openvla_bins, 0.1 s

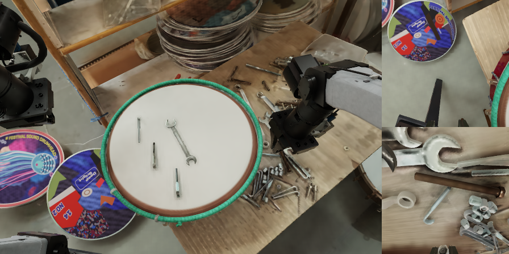R 208 52 654, -20 55 81, 36 81 -47, 10. L -282 -15 519, 3 33 94, 98 -19 4, 20. Camera 655, -8 -54 -84

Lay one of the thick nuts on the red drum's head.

126 124 111 125 127 123 0 128 128 128 128 128 128 56
